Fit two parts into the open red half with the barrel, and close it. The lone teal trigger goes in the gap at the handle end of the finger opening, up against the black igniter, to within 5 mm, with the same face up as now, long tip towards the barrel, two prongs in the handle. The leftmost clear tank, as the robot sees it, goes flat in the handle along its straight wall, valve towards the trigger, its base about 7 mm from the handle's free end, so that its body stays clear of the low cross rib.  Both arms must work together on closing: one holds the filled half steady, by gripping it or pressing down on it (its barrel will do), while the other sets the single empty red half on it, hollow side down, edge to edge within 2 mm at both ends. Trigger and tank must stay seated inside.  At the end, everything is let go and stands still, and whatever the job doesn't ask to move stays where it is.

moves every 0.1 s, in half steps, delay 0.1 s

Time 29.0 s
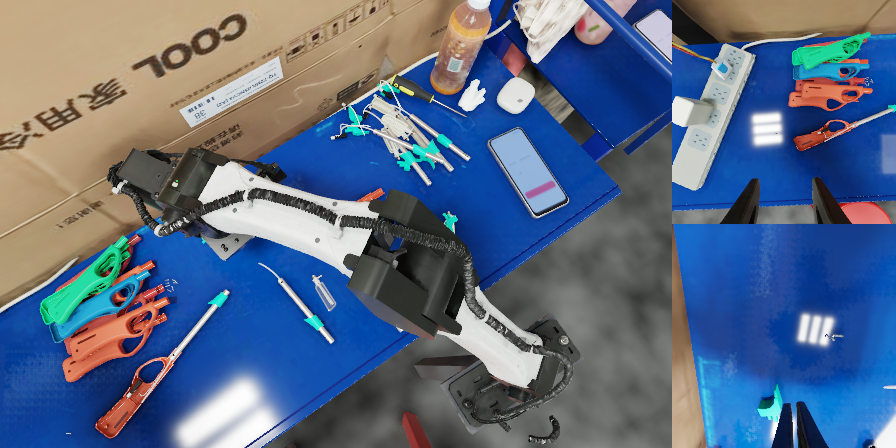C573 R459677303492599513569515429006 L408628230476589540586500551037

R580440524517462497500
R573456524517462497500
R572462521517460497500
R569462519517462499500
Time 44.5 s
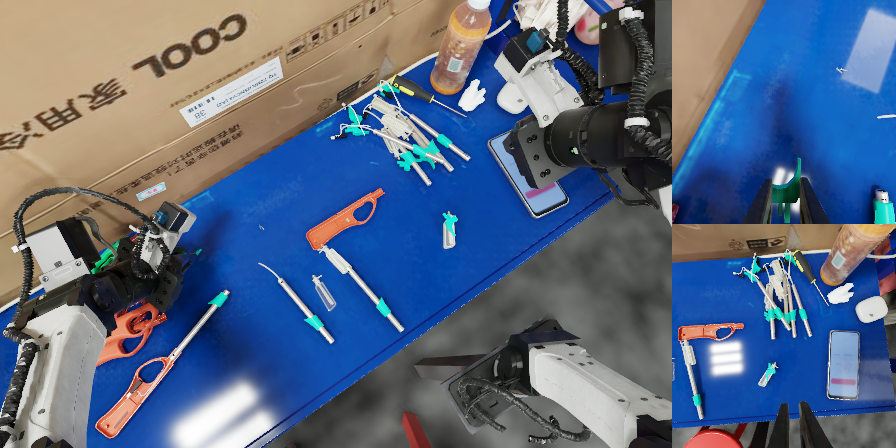C573 R552628316477589539586500551008 L443678293536579550582499443019

L496470411505506496500
L497468428507506497500
L499466432508508498500
L502470427507508497500
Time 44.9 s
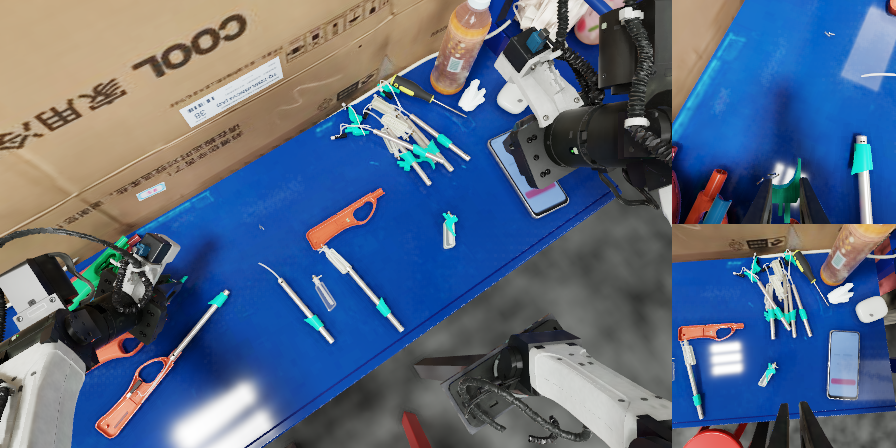C573 R552628316477589539586500551008 L438677282535579550583499444019

L500472409506506494500
L502472427506506494500
L507472428507508497500
L509474425507510497500
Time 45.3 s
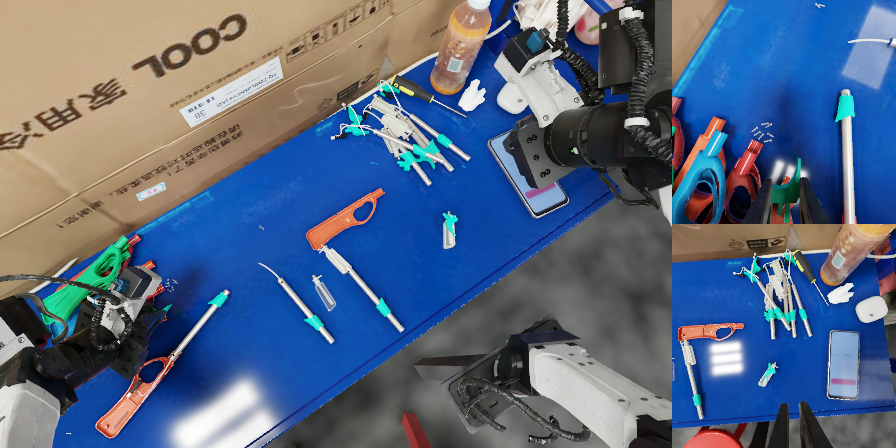C573 R552628316477589539586500551008 L434676271534579551584500445019

L507474416506508494500
L507474428506506494500
L517484442506508494500
L526492450504510493500
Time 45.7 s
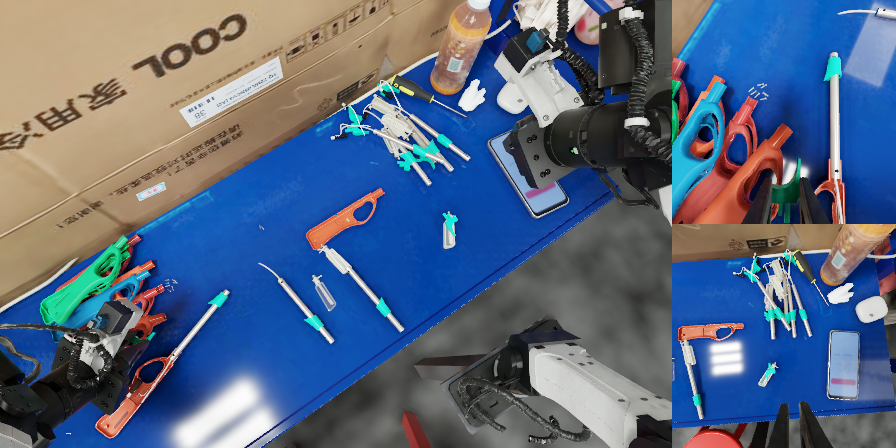C573 R552628316477589539586500551008 L429675260533579552584501445019

L524496456504508493500
L523494462504506493500
L524494470504506493500
L525494473504506493500
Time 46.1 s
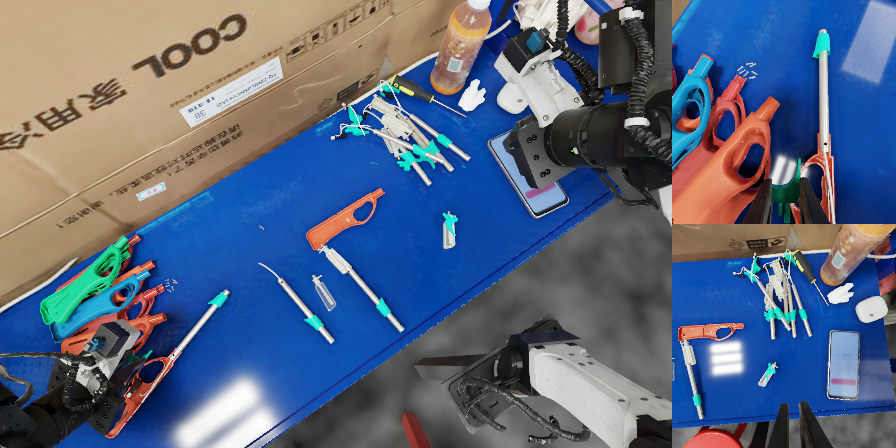C573 R552628316477589539586500551008 L428676254534579551583501444019

L525494476504504493500
L525494476504504491500
L525494476504502491500
L525494480504502491500
